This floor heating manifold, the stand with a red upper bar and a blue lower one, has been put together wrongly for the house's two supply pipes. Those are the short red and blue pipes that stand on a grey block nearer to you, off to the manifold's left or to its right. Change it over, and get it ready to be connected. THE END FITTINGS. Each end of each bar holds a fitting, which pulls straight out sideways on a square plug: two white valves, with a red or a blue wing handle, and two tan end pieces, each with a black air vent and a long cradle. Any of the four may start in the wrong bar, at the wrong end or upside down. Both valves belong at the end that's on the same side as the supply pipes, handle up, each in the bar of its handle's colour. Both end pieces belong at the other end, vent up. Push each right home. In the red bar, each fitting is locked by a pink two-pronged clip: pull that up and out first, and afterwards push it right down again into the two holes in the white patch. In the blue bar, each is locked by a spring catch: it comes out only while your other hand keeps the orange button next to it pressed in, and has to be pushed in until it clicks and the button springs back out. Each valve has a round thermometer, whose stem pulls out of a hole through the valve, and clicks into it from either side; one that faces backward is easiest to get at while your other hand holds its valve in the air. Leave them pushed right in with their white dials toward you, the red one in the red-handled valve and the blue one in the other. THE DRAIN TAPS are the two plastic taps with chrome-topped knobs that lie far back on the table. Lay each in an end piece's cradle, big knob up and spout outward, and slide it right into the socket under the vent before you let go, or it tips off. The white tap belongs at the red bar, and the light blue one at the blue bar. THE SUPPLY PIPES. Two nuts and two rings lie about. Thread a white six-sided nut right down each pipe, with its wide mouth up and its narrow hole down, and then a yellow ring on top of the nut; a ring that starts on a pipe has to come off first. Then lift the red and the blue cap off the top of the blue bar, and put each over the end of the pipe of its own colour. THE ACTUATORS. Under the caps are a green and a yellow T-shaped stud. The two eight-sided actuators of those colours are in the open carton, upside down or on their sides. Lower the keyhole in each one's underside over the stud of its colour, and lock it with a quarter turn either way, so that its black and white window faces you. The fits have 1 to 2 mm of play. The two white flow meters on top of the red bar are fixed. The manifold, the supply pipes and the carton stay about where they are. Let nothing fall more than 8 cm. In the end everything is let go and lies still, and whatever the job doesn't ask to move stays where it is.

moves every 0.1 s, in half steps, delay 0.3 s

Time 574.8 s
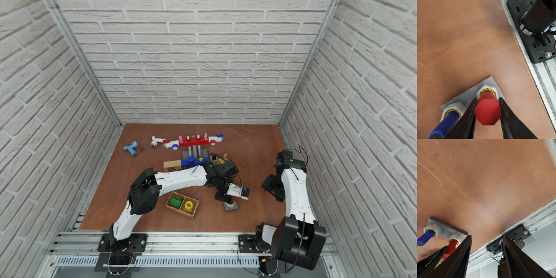C550 R569691328501600500570499428050 L528704328546587484465501406032

L499502498498500501516
hold
hold
hold
hold
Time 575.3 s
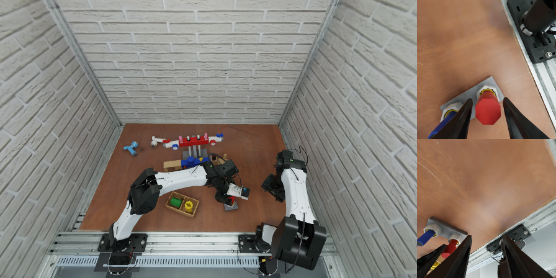C550 R569691328501600500570499428050 L528705327545588484465501406049

hold
L488482500
L476466503499502503500
L461446505498502504500
L452424506498502504500
L443404525502486499500
L437384543506472494500
L419384575509444492500
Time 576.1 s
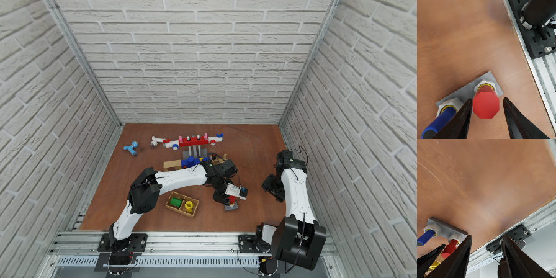C550 R569691328501600500570499428050 L523706328540590481465496406049

L404402600511422495500
L389426614512406497500
L390436620516400495500
L388436617516400492500
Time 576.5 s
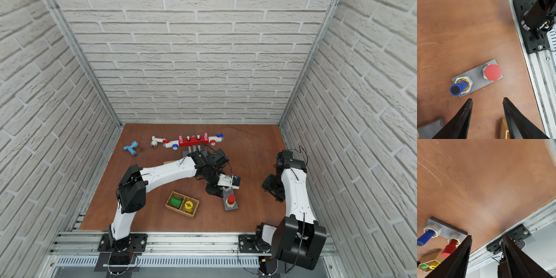C550 R569691328501600500570499428050 L512692337544589491484497401049

L387428615520400490500
L386430613521400488500
L383436613521398488500
L401462599515404486500
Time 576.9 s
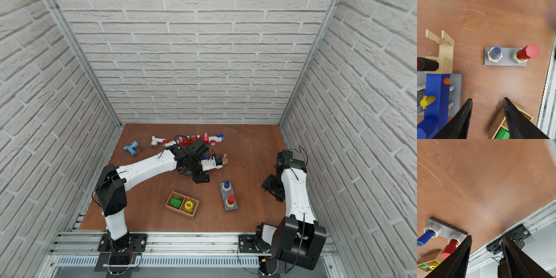C550 R569691328501600500570499428050 L493687354541590515531501405049

L422484587512412486500
L453504557506438487500
L473510533502460492500
L489498521505476492500
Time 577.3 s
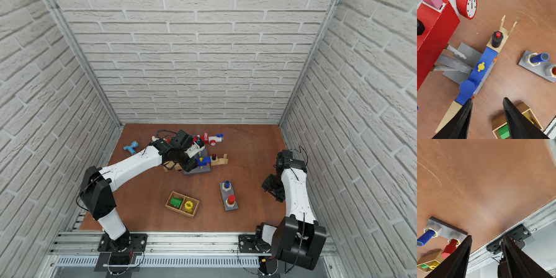C550 R569691328501600500570499428050 L477685369532588535570503429049

L496492516506486494500
L495492515508490498500
L495490515508492498500
L494490513506492499500
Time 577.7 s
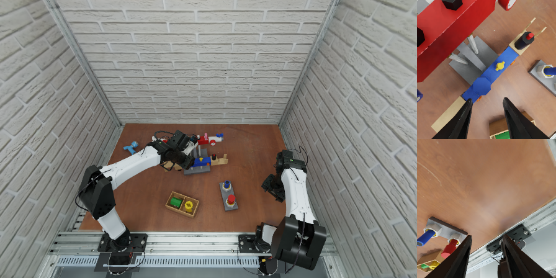C550 R569691328501600500570499428050 L474687371530588537579499439049

L494490513506492499500
L495490510507492500500
L495492508504496500500
L498492504
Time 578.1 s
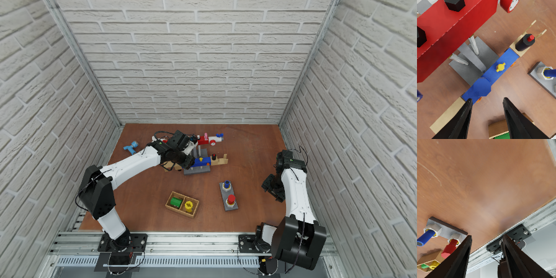C550 R569691328501600500570499428050 L474687372530587538580499440049

L498492501
L500494500
L500494500
L500494500
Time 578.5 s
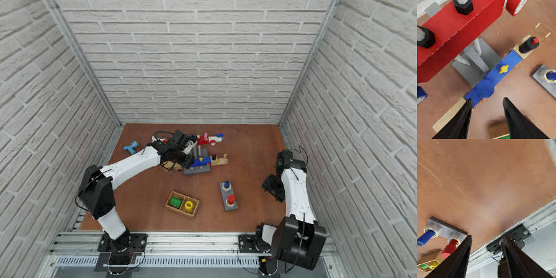C550 R569691328501600500570499428050 L474687373528587540582500442049

L500494500
L500494500
L500494500
L502494499
L502494499
L502494499
L506506510503504498506
L511516519504506495506
L517528527504508495500
L519540528502508496500
L521552523499506498500
L519564516495506503500
L512560504491504505500
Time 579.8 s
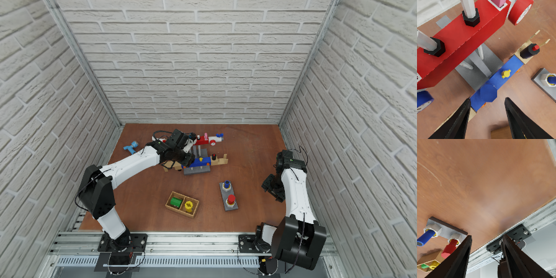C550 R569691328501600500570499428050 L474686377531584544581500442054

L505550497490504506500
L501540495491504505500
L501536495493504504500
L503536493493504504500
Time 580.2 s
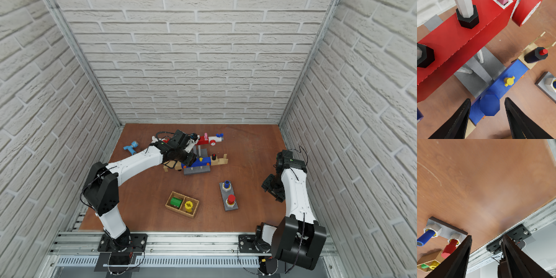C550 R569691328501600500570499428050 L476690379531584544581500442054

L504536495493504504500
L504532495493504504500
L505532497493504504500
L504530495493504504500
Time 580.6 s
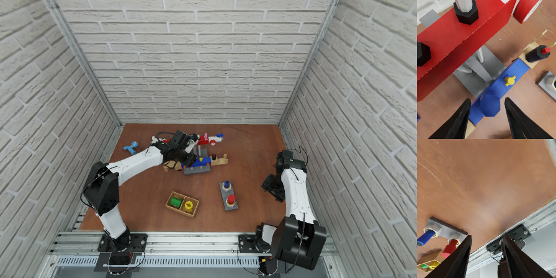C550 R569691328501600500570499428050 L476690379531585544581500442054

L502522496495502503500
L502510496
hold
hold
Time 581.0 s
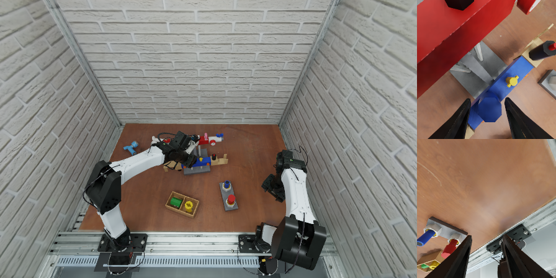C550 R569691328501600500570499428050 L476694378530586541581500441054

hold
L502500499500500500460
L502500499500500500460
L502500499500500500463
L498500501500500500468
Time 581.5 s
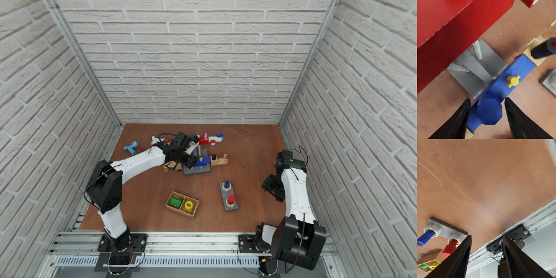C550 R569691328501600500570499428050 L476694378530586541581500441037

L498500501501500502468
L498500501501500502468
hold
hold
